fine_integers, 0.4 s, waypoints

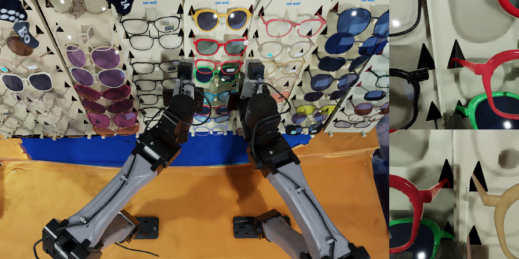R 399 -121 334, 97 8 -21, 8 -100 -1, 0. L 397 23 339, 97 -15 -20, -16 -99 -1, 0. Camera 48 18 903, 33 -2 -94, -1 -100 2
39897,-12070,33364,-24015,-779,-19333,0,39708,2323,33931,23551,-1925,19250,0

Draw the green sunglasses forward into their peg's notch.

40550,-12047,33869,-23772,-683,-19554,0,40255,2289,34352,23285,-1701,19531,0
